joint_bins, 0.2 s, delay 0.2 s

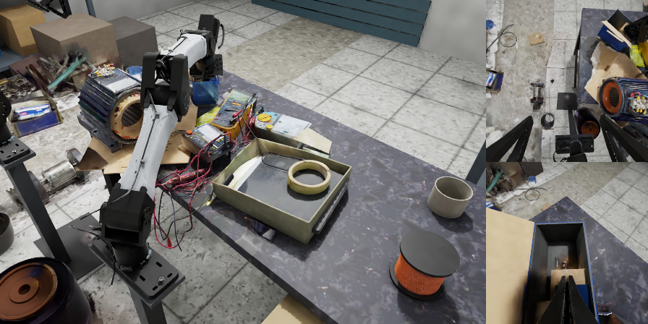R joints 29 157 150 -41 -11 -12, 576 52 76, 49 49 -73, 70 -71 -1, 7. L joints 12 78 97 -83 7 11, 279 342 293, 45 -2 -89, -1 -100 2, 95. Camera -205 -760 635, 59 50 -64, 64 -76 0

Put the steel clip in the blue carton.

128 130 126 130 127 128 7 128 128 128 128 128 128 255
